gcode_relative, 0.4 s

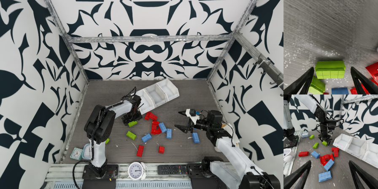R 240 -154 201, 40 89 -23, 91 -41 -1, 89. L 311 129 24, 1 -1 -100, 48 -88 2, 89. Camera -97 63 884, 61 0 -79, -1 -100 -1

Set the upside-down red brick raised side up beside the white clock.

T1 G91 G1 X0.0 Y0.0 Z0.0 A0.0 B0.0 C0.0 S89.0
T2 G91 G1 X0.0 Y0.1 Z0.3 A0.1 B0.5 C0.0 S76.7
